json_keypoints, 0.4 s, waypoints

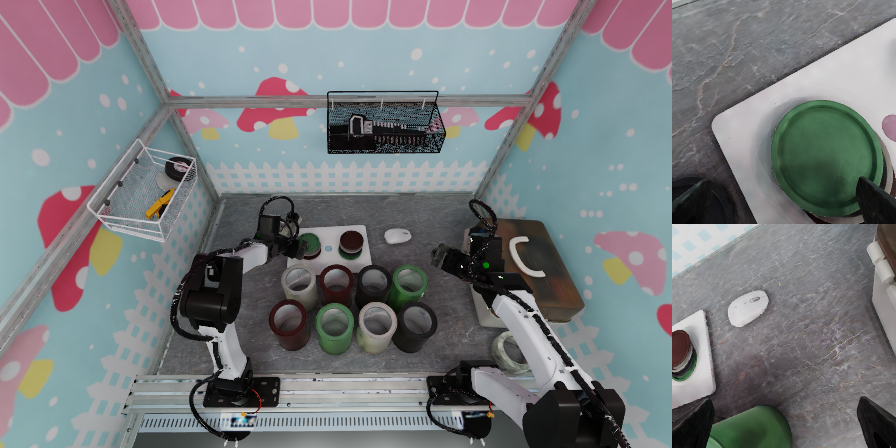R 316 -289 171, 70 7 -71, -24 -91 -33, 99. L 465 196 54, 61 -34 -72, -47 -88 2, 99. Camera -115 47 878, 63 0 -78, -1 -100 0
{"right": {"points": [231.7, -297.5, 255.6, 330.6, -234.9, 190.3, 301.9, -343.7, 151.2]}, "left": {"points": [391.8, 237.2, 139.9, 437.3, 143.8, 55.2, 492.9, 249.0, 52.7]}}

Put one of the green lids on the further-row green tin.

{"right": {"points": [231.8, -297.5, 255.6, 330.6, -234.9, 190.4, 301.9, -343.7, 151.3]}, "left": {"points": [394.8, 219.2, 154.1, 432.2, 117.6, 75.0, 502.1, 214.9, 73.7]}}
